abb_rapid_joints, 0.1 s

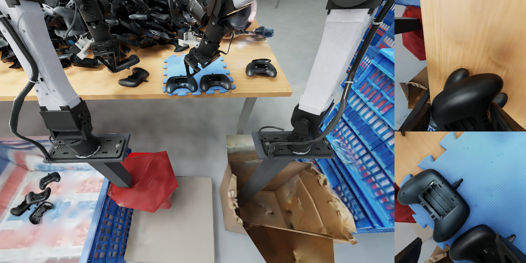R joints 42 104 72 -36 -6 -7, 294 -16 69, 20 34 -92, 78 -62 -5, 88. L joints 0 111 86 -75 6 -97, 322 294 74, -16 -10 -98, 98 14 -17, 69. Camera -249 -3 418, 59 -2 -81, -2 -100 1
T_ROB_R: MoveAbsJ [42.4,104.0,72.3,-36.4,-6.0,-7.5], vmax, fine, tool0;
T_ROB_R: g_MoveTo 88.1;
T_ROB_L: MoveAbsJ [0.4,110.9,86.2,-74.9,6.3,-97.3], vmax, fine, tool0;
T_ROB_L: g_MoveTo 69.3;

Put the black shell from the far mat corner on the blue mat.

T_ROB_R: MoveAbsJ [37.4,99.2,78.3,-46.2,1.9,14.4], vmax, fine, tool0;
T_ROB_R: g_MoveTo 88.9;
T_ROB_L: MoveAbsJ [-5.6,110.6,92.2,-77.0,5.7,-74.4], vmax, fine, tool0;
T_ROB_L: g_MoveTo 63.7;
